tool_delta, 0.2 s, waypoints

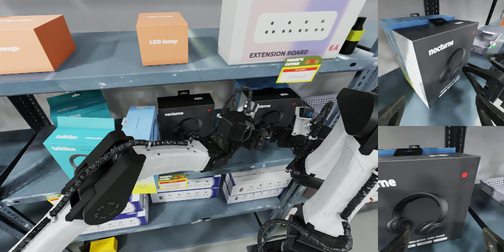R 354 421 496, 7 11 99, 100 1 -7, 94. L 208 400 471, 60 21 77, 79 -1 -61, 94. Camera 547, 0 65 76, 100 0 0

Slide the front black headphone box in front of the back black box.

R499499509507503499499 L468491526495498503501
